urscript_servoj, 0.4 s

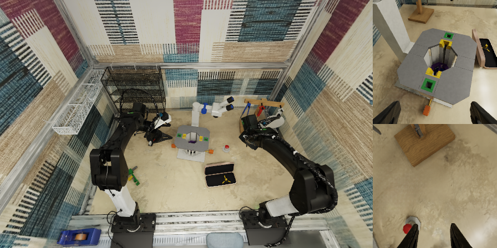R joints 11 85 65 -43 21 54, 357 -293 155, 47 -27 -84, -69 -70 -16, 38. L joints -4 104 89 -56 56 69, 383 141 221, 13 -83 -54, -99 -14 -3, 80. Camera -112 56 884, 63 -1 -77, -3 -100 -1
servoj([0.1995, 1.4797, 1.1294, -0.7470, 0.3637, 0.9375]) # right
rq_move(152) # right
servoj([-0.0667, 1.8088, 1.5567, -0.9741, 0.9712, 1.2068]) # left
rq_move(36) # left

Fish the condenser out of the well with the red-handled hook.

servoj([0.1045, 1.3980, 0.9292, -0.1804, 0.4035, 0.4988]) # right
rq_move(151) # right
servoj([-0.0695, 1.8084, 1.5519, -1.0054, 1.0373, 1.2271]) # left
rq_move(35) # left
